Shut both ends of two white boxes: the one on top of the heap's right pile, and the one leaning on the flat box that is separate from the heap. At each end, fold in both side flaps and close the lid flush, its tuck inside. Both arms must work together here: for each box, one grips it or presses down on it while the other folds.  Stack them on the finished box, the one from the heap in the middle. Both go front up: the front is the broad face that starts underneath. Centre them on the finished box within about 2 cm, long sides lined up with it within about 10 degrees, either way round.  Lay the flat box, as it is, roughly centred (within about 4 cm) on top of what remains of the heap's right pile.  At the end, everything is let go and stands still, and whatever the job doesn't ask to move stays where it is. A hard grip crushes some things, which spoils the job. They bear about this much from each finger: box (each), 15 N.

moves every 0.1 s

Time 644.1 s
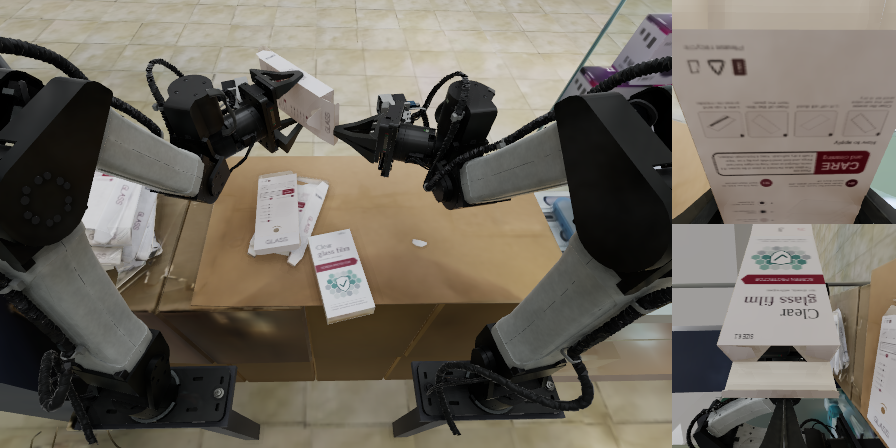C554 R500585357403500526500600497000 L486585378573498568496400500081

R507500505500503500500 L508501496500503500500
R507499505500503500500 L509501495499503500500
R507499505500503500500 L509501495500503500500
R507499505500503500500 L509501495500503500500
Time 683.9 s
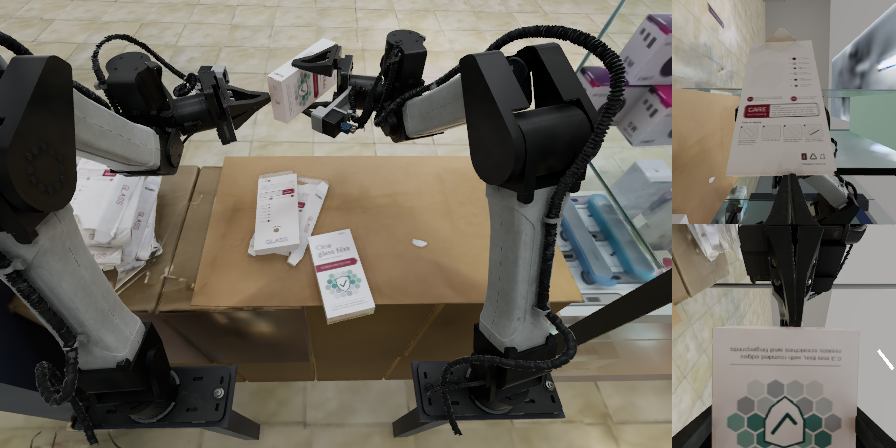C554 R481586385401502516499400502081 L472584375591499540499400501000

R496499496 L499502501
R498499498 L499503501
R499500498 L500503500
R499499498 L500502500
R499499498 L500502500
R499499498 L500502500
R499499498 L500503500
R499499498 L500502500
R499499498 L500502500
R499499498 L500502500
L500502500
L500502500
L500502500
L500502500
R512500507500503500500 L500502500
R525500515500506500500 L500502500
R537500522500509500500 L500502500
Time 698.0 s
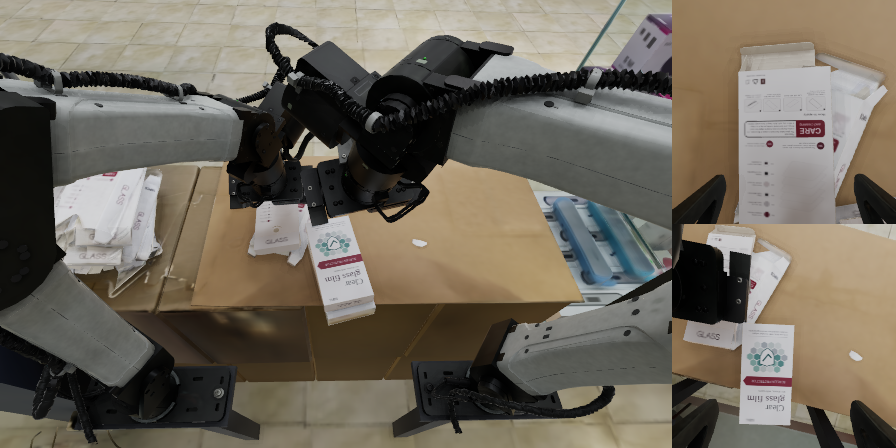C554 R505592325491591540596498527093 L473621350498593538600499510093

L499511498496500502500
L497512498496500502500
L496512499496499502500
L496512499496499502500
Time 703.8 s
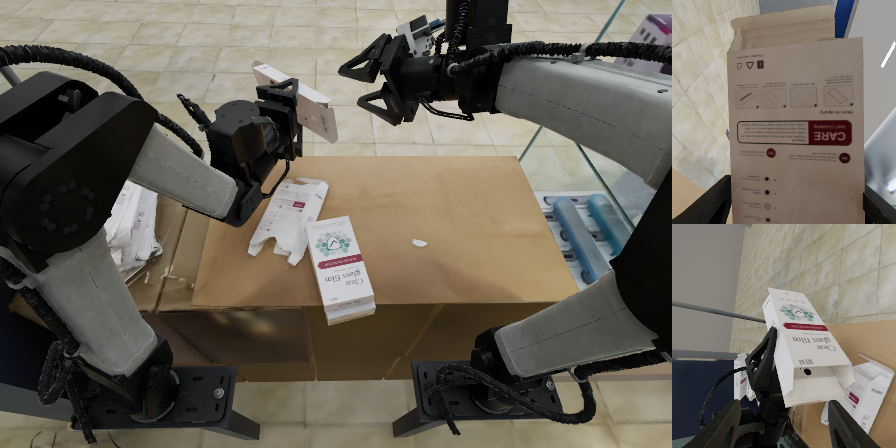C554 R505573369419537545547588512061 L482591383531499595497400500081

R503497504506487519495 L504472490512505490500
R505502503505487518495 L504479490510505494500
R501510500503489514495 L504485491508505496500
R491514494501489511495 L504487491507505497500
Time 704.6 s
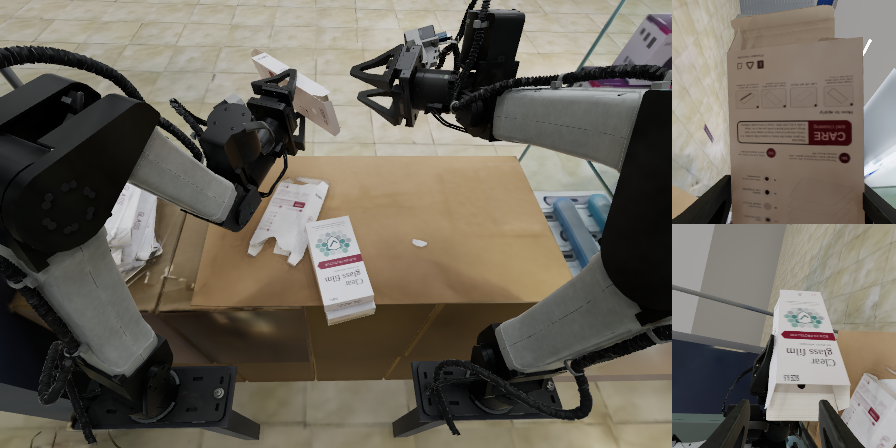C554 R507573370410517539527594521048 L483585381535489593490401492081

R491520492498493505495 L500497499
R491520492498493505495
R492519492498493504495
R492517493498494503495
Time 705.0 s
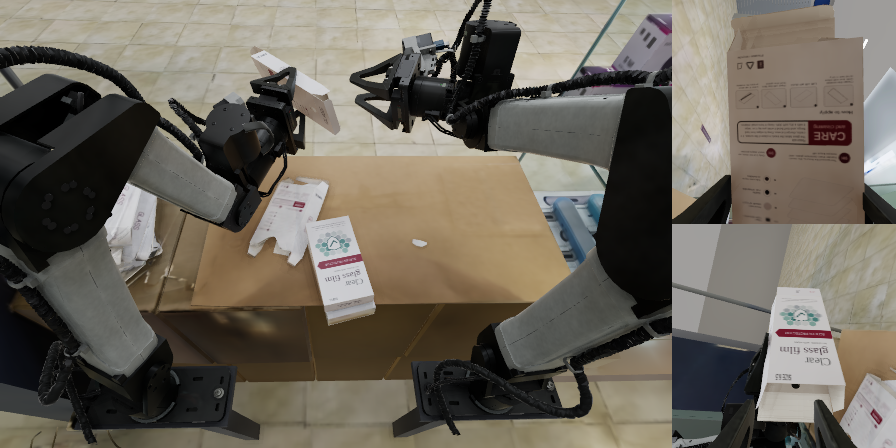C554 R507575370409514539524595522041 L483585381535487593489401491081

R493514493498494502495
R493514493497494502495
R494516493497494502495
R494516493497494501495
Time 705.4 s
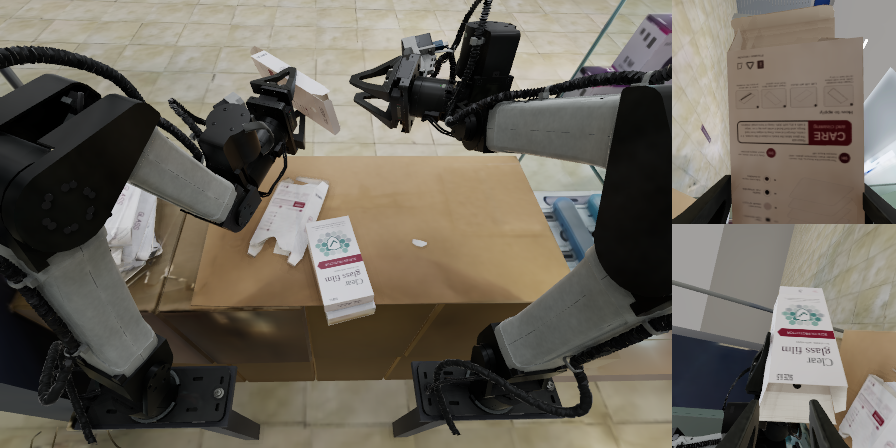C554 R506575370408513538523595523036 L483585381535487593489401491081

R495515494497495501495
R496508495498497501495
R497502496500498501495
R498500498500499500495
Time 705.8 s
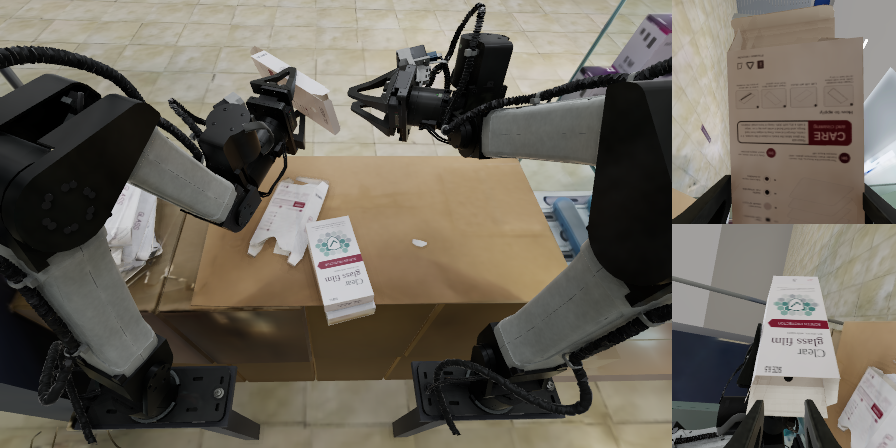C554 R505579368407513534521595521028 L483585381535487593489401491081

R499500500500500500495
R499500500500500500495
R500500501500500500495
R500500501500500500495
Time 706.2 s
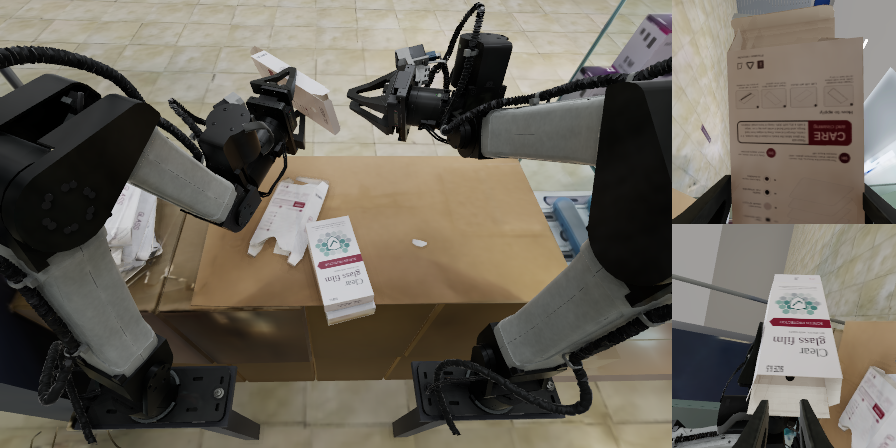C554 R505579368407512533521595522021 L483585381535487593489401491081

R500501501499501500495
R500500501500501500495
R500500501500501500495
R500500501500501499495
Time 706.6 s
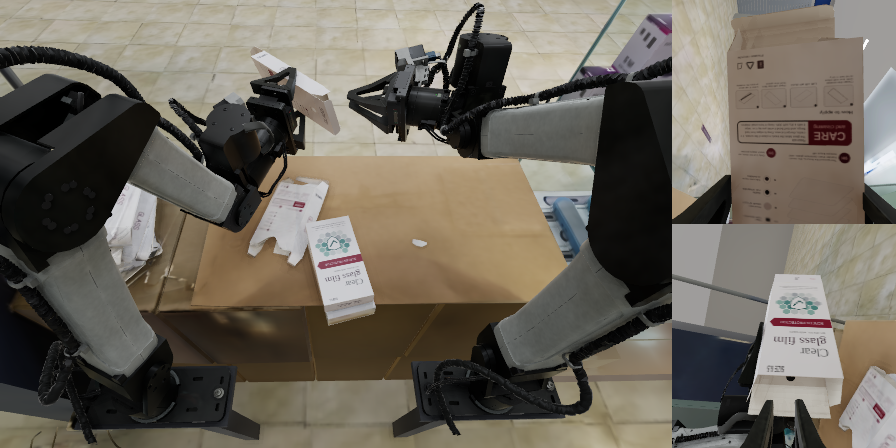C554 R505579368407512533520596522016 L483585381535488593489401491081

R501500501500501499495
R501500501500501499495
R501500501500501499495
R501500501500501499495
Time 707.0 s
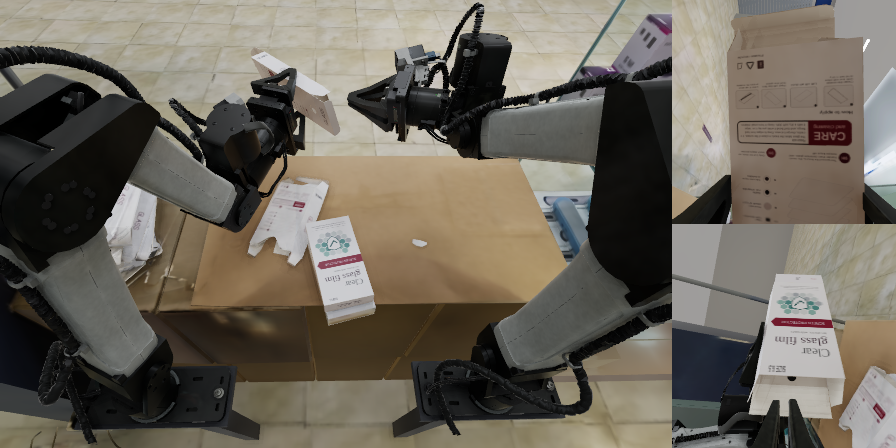C554 R505579368406512533520596522007 L483585381535488593489401491081

R501500501500501499495
hold
hold
hold
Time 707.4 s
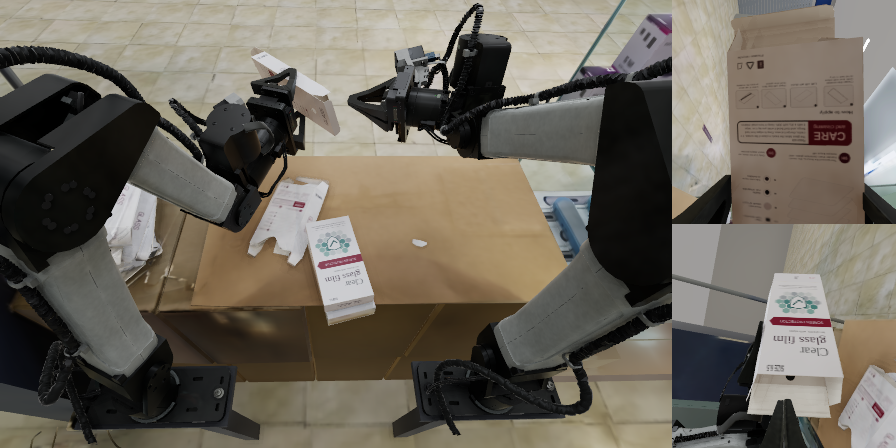C554 R505579368407513533521596521000 L483585381535488593490401491081

hold
R500498500
R500497500
R500497500
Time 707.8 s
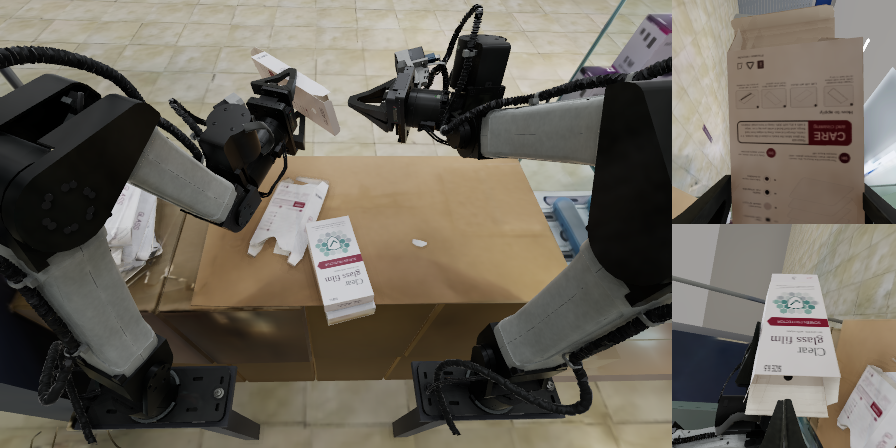C554 R505580368407514534521595521000 L483585381535488593490401491081

R500497500
R492498496500497501500 L502500499
R486499493500495501500 L504499499500501500500
R485500493500495501500 L503499499
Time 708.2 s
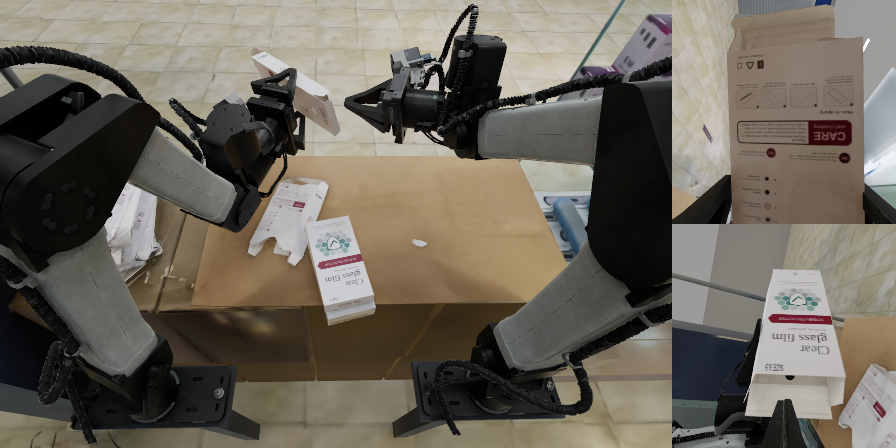C554 R503580367406514532521595521000 L483585381535488593490401491081

R486501493500495500500 L503499499
R489501495499496500500 L503499499
R490501496499497500500 L503499499
R491501496499497501500 L502499499
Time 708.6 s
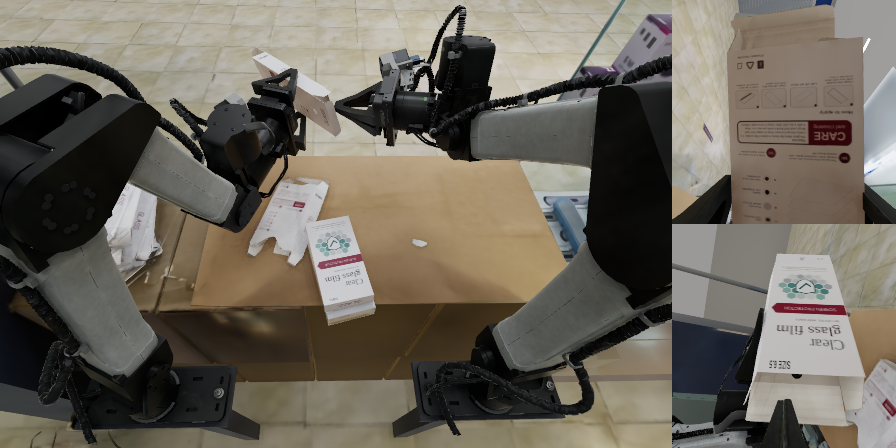C554 R499580365405514528520596521000 L483585381535488593490401491081

R492501497
R492501497500497501500
R493501497 L500499500
R493501497
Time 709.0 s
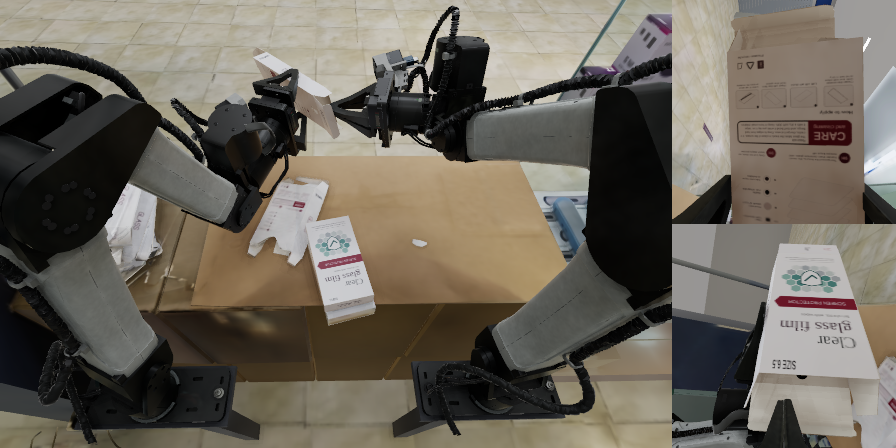C554 R497580363404514526520596522000 L484585381535488593490401492081

R494501498500498501500 L498499501
R495501498 L498499501
R497500500 L499499501
hold
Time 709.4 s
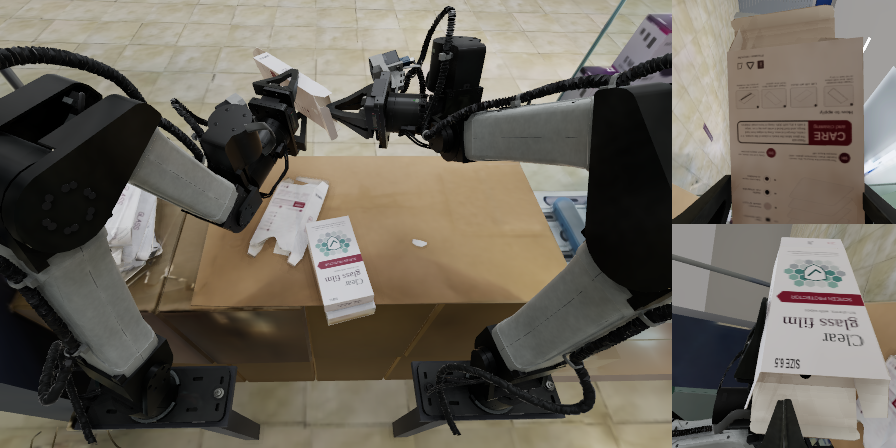C554 R496580363404514525520596522000 L484585381535488593490401492081

L499499501
hold
hold
hold
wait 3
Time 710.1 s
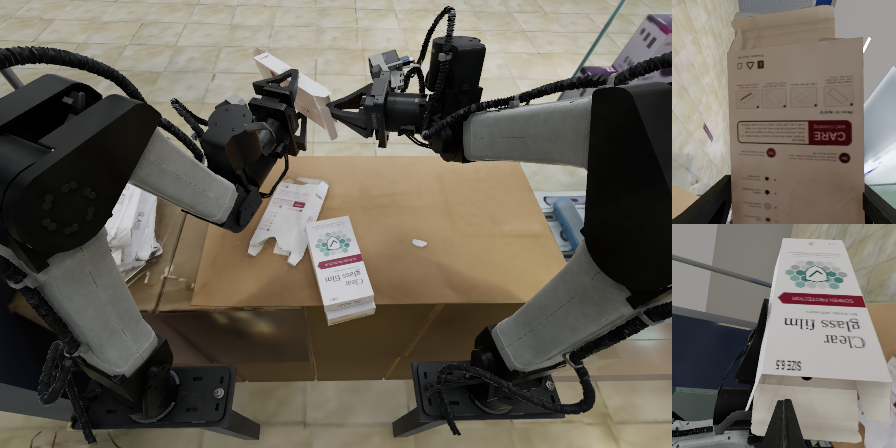C554 R496580363404513525519596522000 L484585381535488593490401492081

hold
hold
hold
R504502502499501500500 L497499501
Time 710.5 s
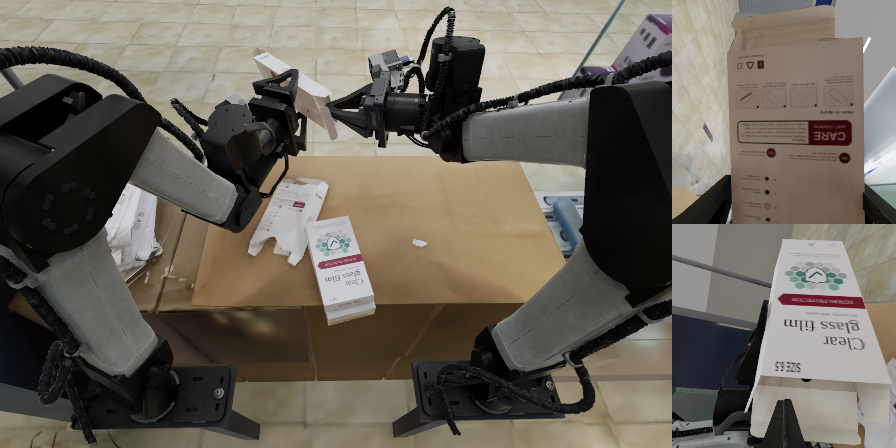C554 R496580363404513525519596522000 L484585381535488593490401492081

R509503505499502500500 L494499503501499500500
R513500507500503500500 L491499504501498500500
R514497507501503500500 L487499505501497500500
R514488503503503500500 L486499506501497500500
R510479499506502501500 L487499505501497500500
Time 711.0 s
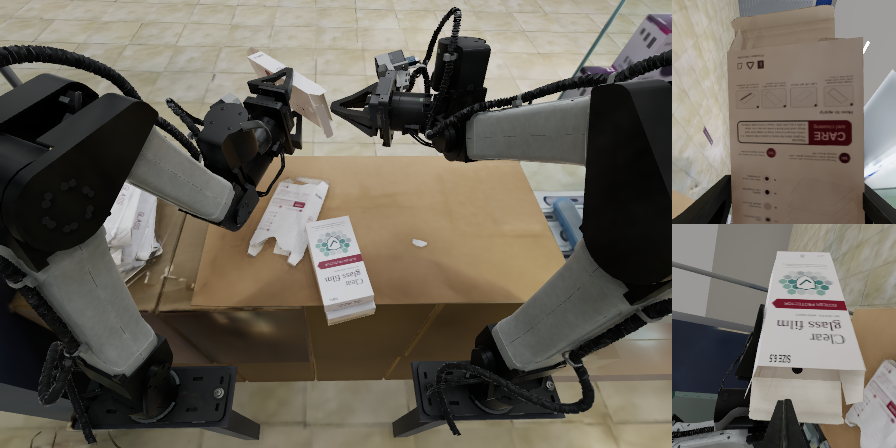C554 R498580365405513527519596521000 L481585382533488594490401491081

R507469492509501501500 L495499502
R507459488512500502500 L501499500501501500500
R506456485513500502500 L508499497501502500500
R504460485512500502500 L513499495501504500500
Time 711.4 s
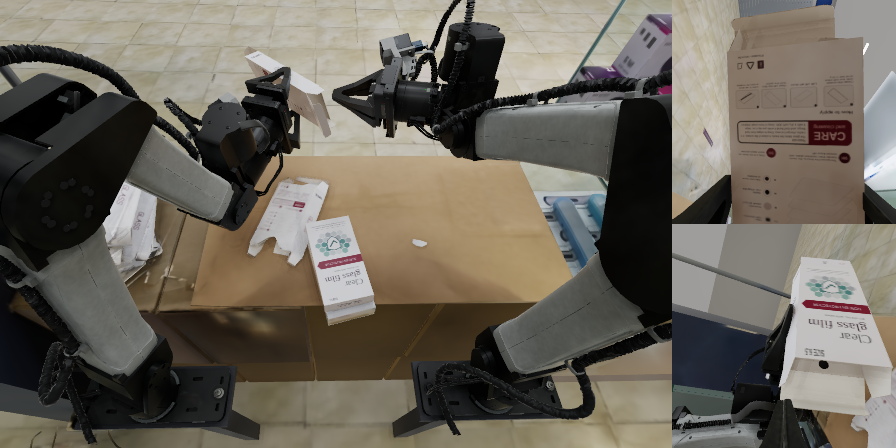C554 R499572362405509528518594529000 L481585382533488594490401491081

R501473488508499501500 L517499493501504500500
R498482489505498500500 L519499492501505500500
R498493494502498500500 L516499493500504500500
R497500497500498499500 L511499496501503500500
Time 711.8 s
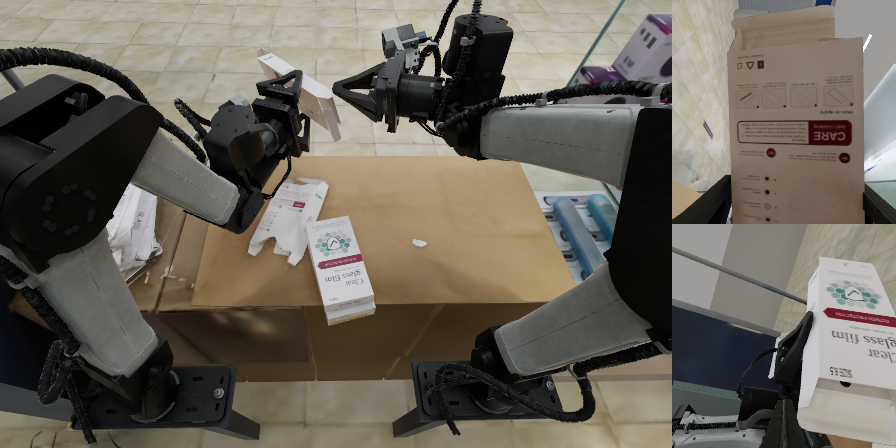C554 R498569361404508528517593532000 L486585380537488592490401492081

R497506499498498499500 L504499499
R497512502497499499500 L500499500501500500500
R498512502496499499500
R498512502497499499500 L499499501
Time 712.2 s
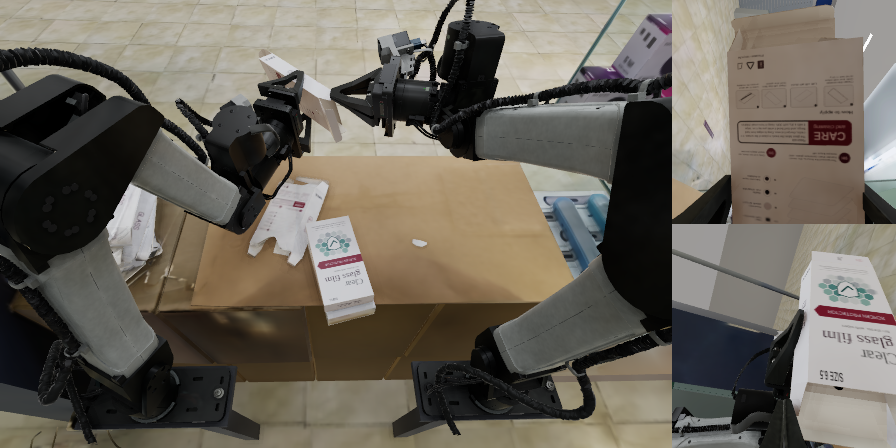C554 R498572362404510527518594529000 L486585380537489592490401492081

R499510502497499499500 L498498501
R499510502497499499500 L498498501
R499509502497499499500 L498498501501500499500
R499508501 L497498501
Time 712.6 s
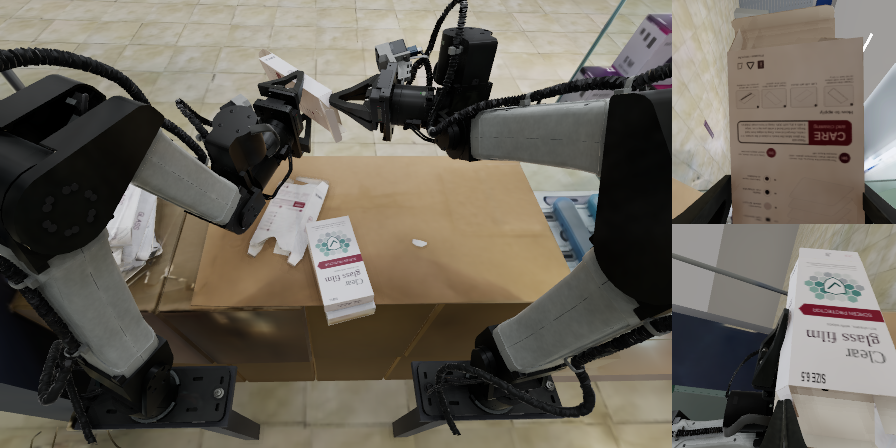C554 R497576363404511527518595526000 L486585380537489592490401492081

R499508501498499499500 L496498502
R499508501 L496498502
R500506500 L496498502
R500502499 L496498502
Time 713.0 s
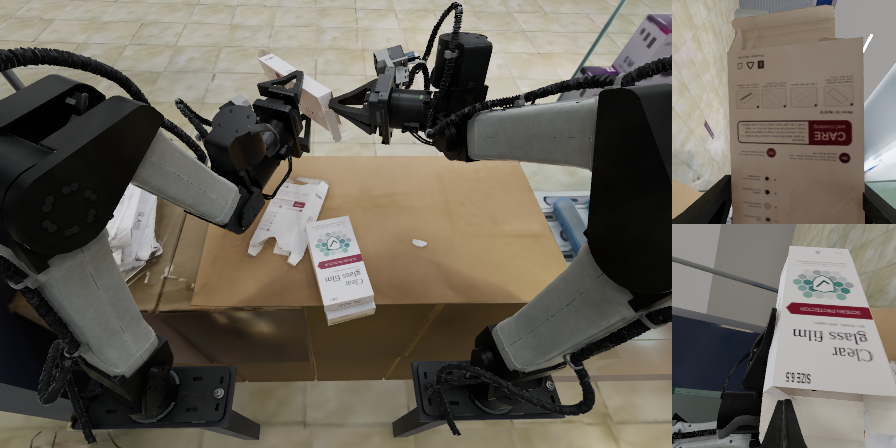C554 R497578364404512526519595524000 L486586380537489592490401492081

L497498501
L498498501
L500498500
L501498500
L501498500
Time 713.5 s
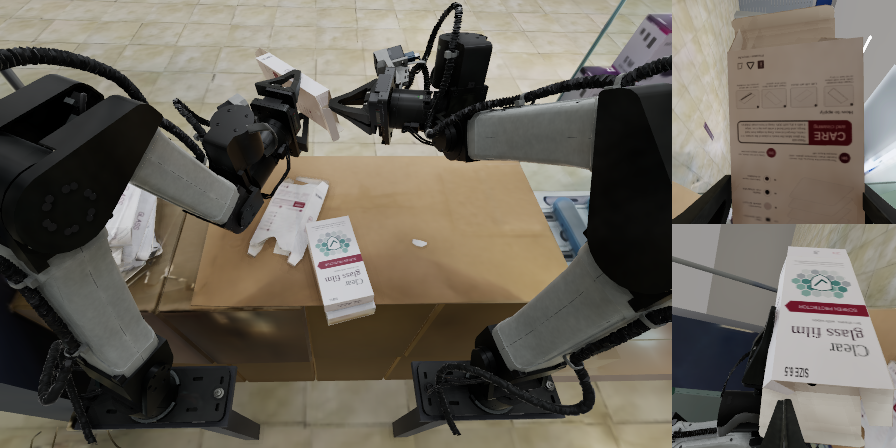C554 R497578364404512526519595524000 L485585380536488593490401492081

hold
hold
hold
hold
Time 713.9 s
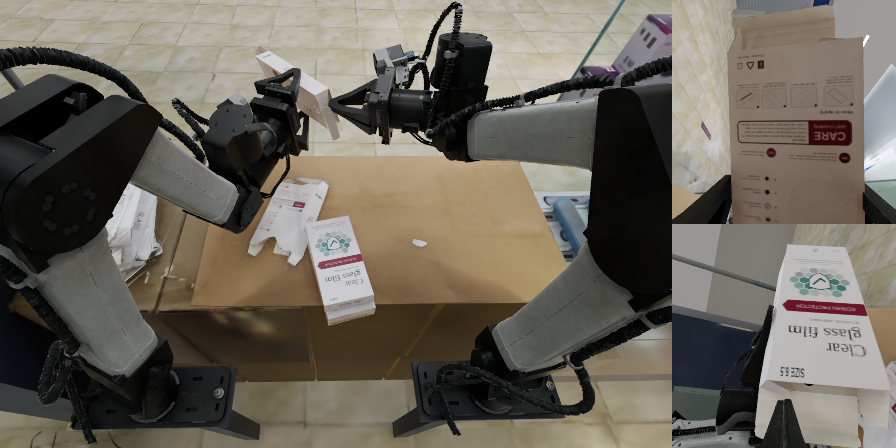C554 R497578363404512526519595525000 L485585380537487592489401491081

hold
L500502500
L500502501
R500500499 L502502500
R499499499 L503502499
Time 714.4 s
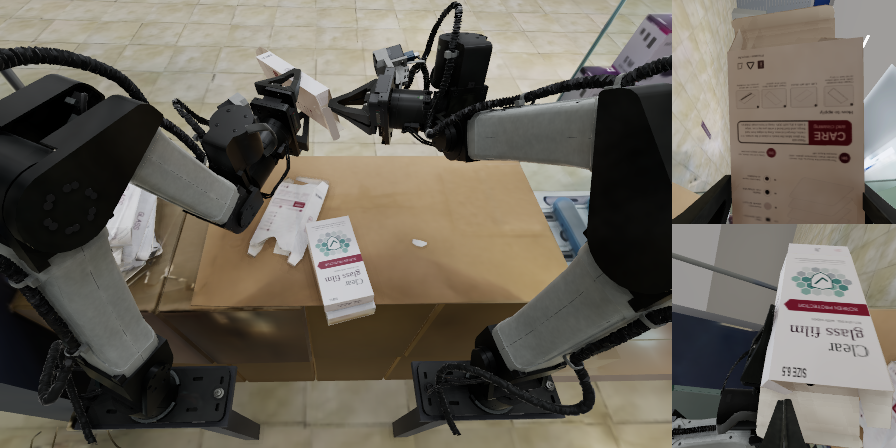C554 R497578363404512526519595525000 L485585380537487592489401491081

R499500499 L504501498
L506500498500501500500
L508500497
R499500499499500500500 L508500496500501500500
L507500497
L506500497
L505500498
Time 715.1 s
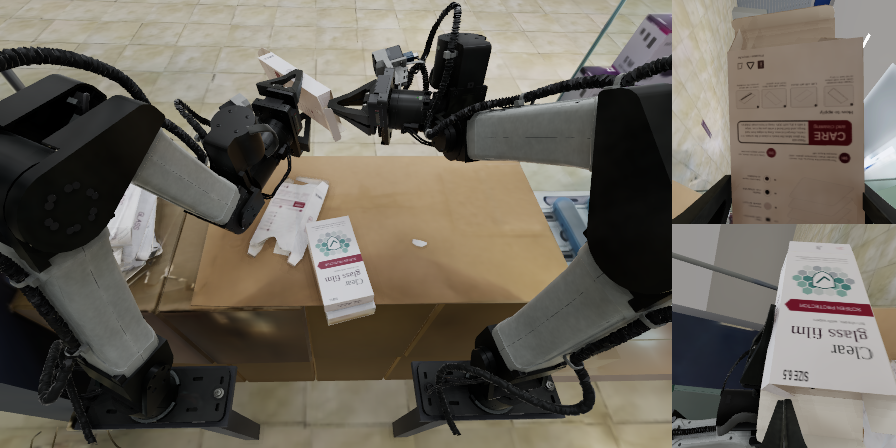C554 R497578363404512525519595525000 L486585380537488592489401491081

L505500498
L505500498
L504500498
L503500499
hold
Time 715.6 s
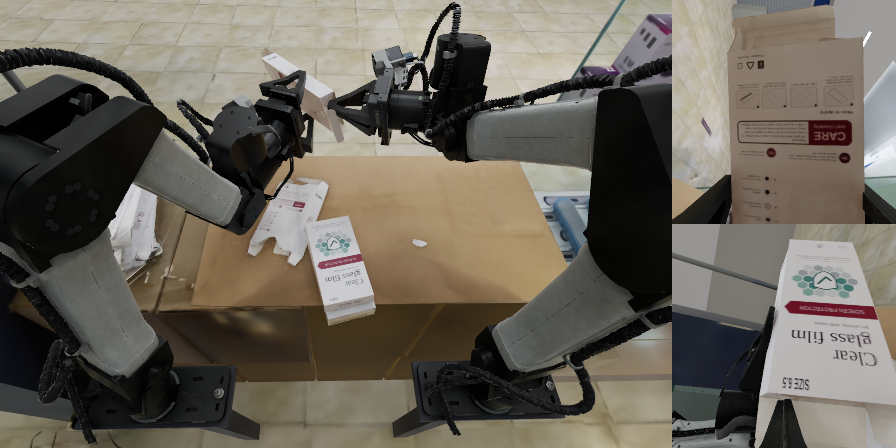C554 R497578363404512525519595524000 L487585379539488591489401491081

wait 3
R502501502499501500500 L494499503500498500500
R504503504 L488499505500497500500
R508505508498503500500 L483499508500495500500
R512508511497504499500 L479499509500495500500
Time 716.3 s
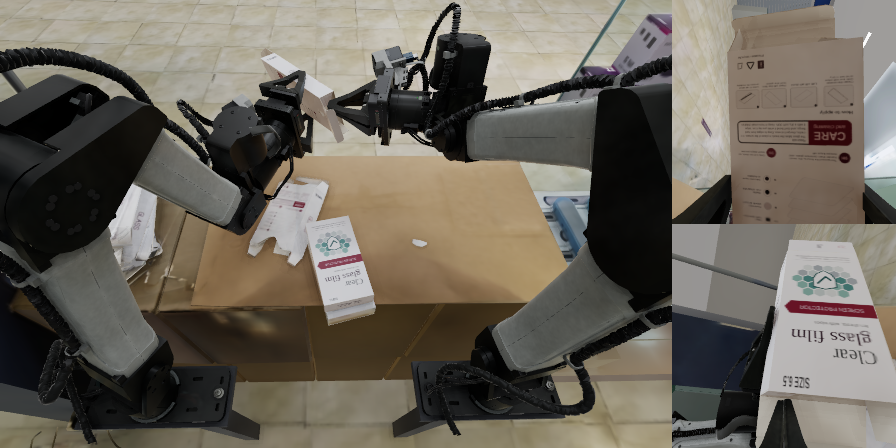C554 R497578363404513525519595524000 L486585380538488592489401491081

R511511511496504499500 L470499512500492500500
R511515512496504499500 L465499513500491500500
R508524513493503499500 L469499511500492500500
R507535515490503498500 L474499509500494500500
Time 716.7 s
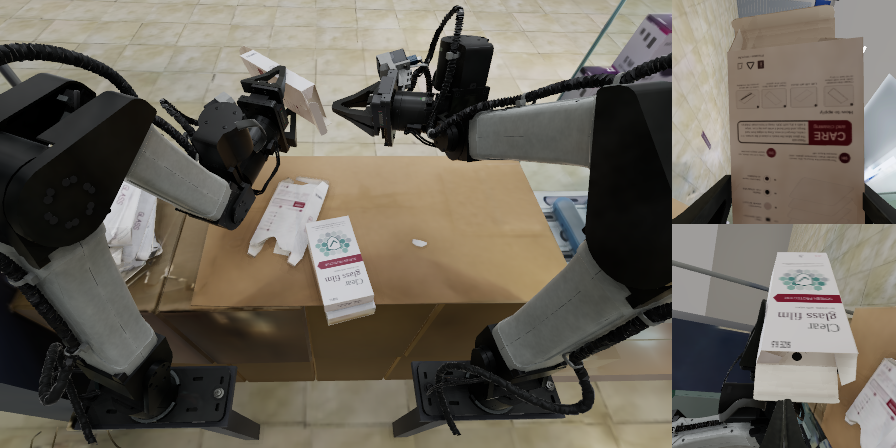C554 R498581365405514527520596520000 L478585383530488594490401490081

R508545517488503498500 L482499506500496500500
R510547517487504498500 L487499504500497501500
R511545516488504498500 L493499502
R512542514489504498500 L496499501
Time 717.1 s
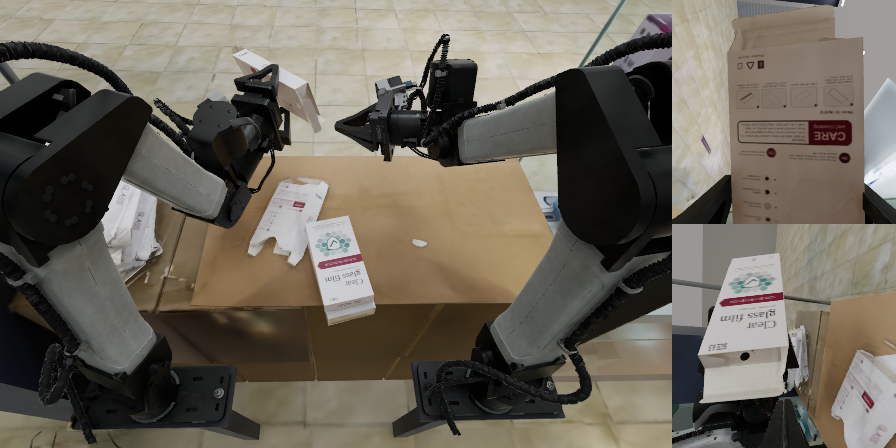C554 R500593368406519527522597508000 L475585384529488595490401490081

R510534511491503498500 L501499500500500500500
R508528509493502499500 L505499498500501500500
R503519505496501499500 L511499496500503500500
R500513503 L514499495500504500500
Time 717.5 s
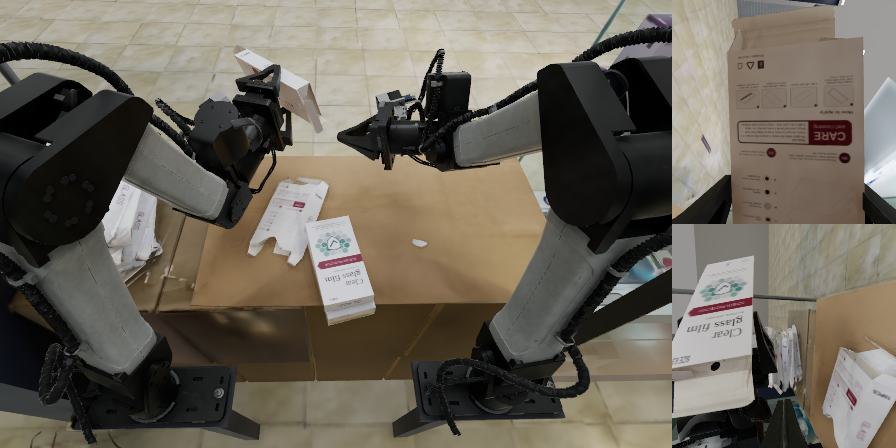C554 R501599369406522526523597502000 L476585384529488595490401490081

R498505501500499500500 L515499495500504501500
R496500500501499500500 L513499495500503501500
R496493499503499500500 L509499497
R494488497505498501500 L505499498500502501500
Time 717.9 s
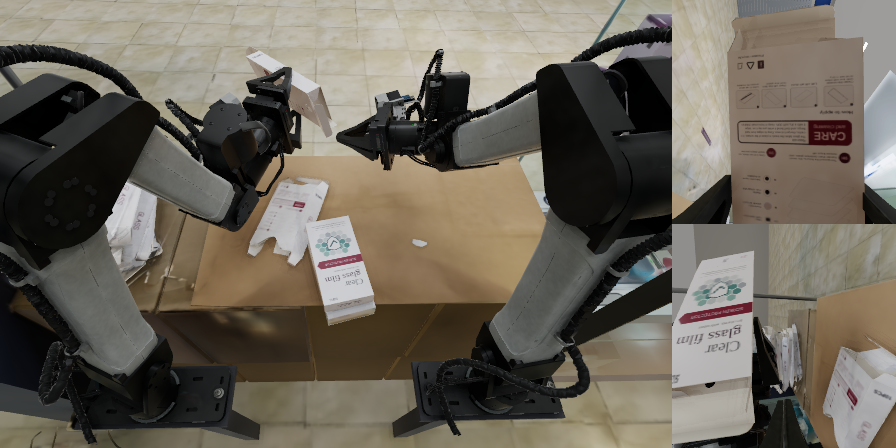C554 R500599369406522526523597502000 L481585382533488594489401491081

R495487498505499501500 L502499499
R497483498506499501500
R498481498506499501500
R498482498506499501500
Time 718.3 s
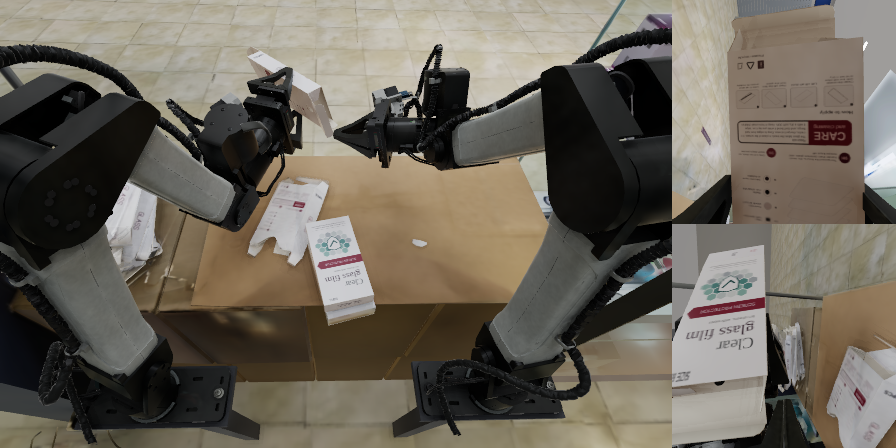C554 R499596368405521525523597505000 L481585382533488593489401491081

R498483498506499501500
R498485498505499501500 L501499500
R498485498505499501500
R498485498506499501500
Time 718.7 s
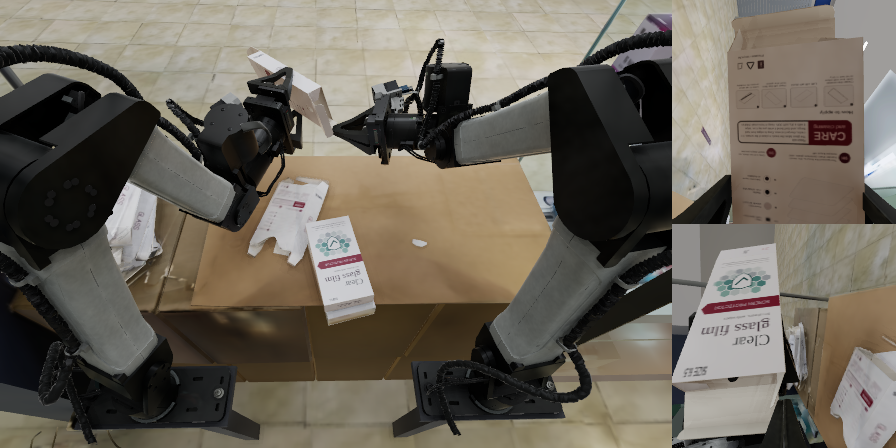C554 R499593367405520525522597507000 L481585382533488593489401491081

R498487499505499501500
R499489499504500500500
R499491500504500500500
R500492500504500500500
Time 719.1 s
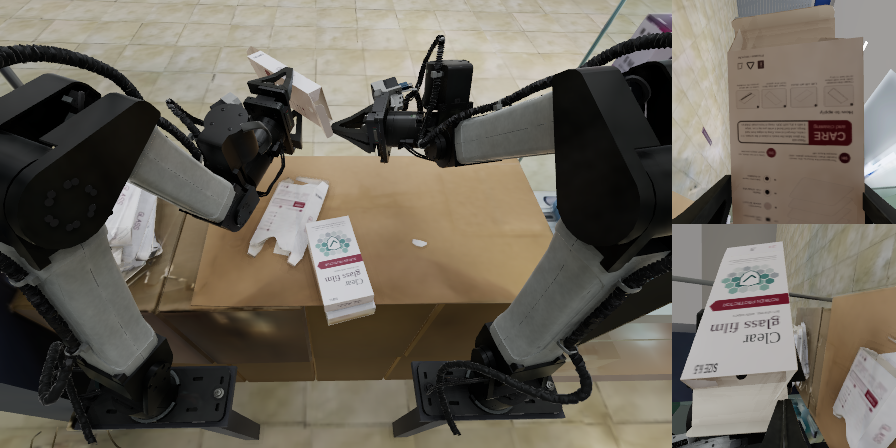C554 R498592367405519525522597509000 L481585382533488593490401491081

R500493501503500500500
R500494501
R500494501
R500495501 L501498500
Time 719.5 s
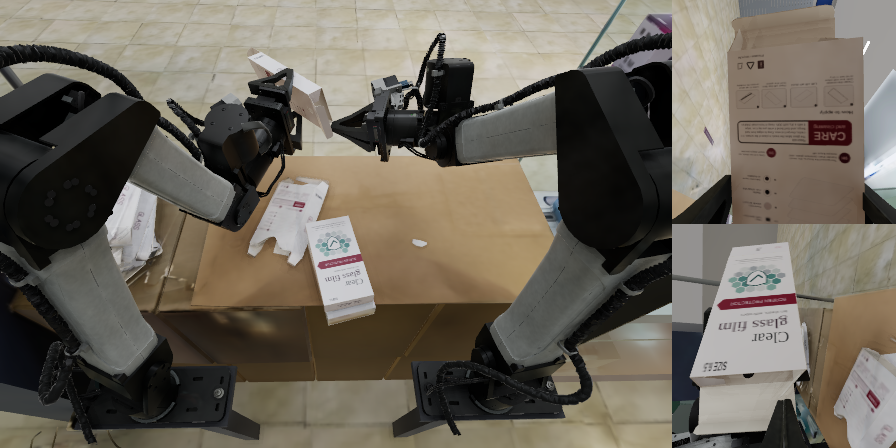C554 R498591367405519525522597510000 L481586382533489594490401491081

R500497501 L501497499
L500497499
L500498499
L500498499
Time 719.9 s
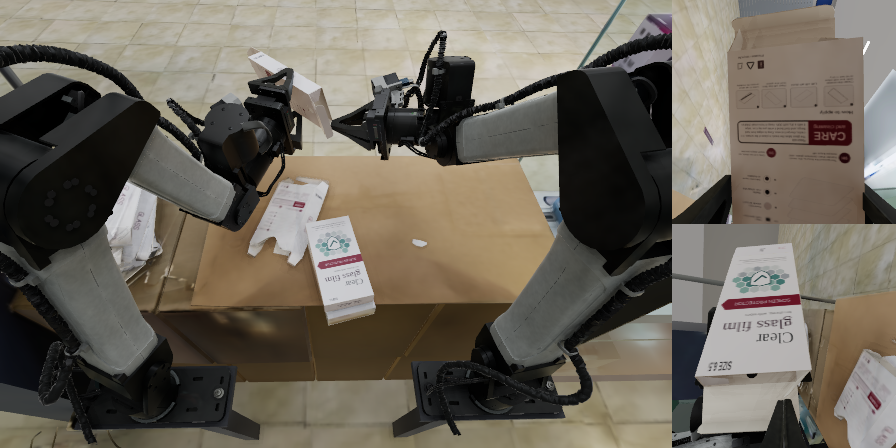C554 R498590367405518525522597511000 L481586382533489594490401491081

L500498499
R501501502 L504498498
R502501502 L507498497500502499500
R503502502 L509498496
R503503502 L508497496
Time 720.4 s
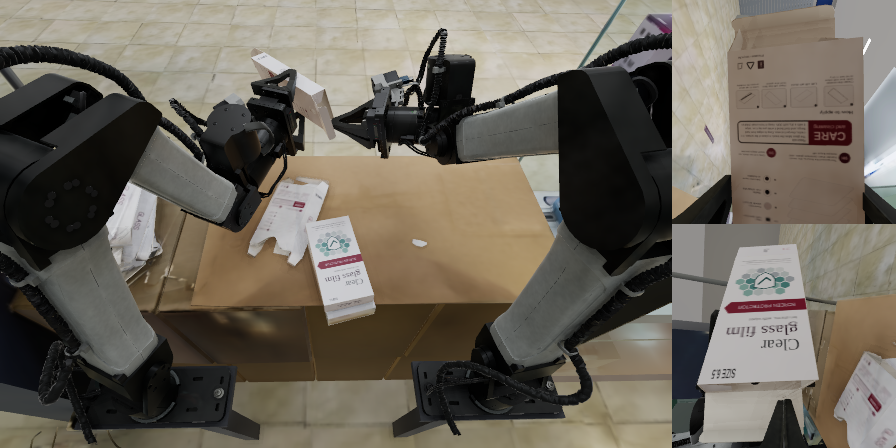C554 R498590367405518525522597513000 L483586381535489593490401492081

R503503501 L506497497501502499500
R502503501 L505497497
R502503500 L505497497
R502503500 L506497496501502499500
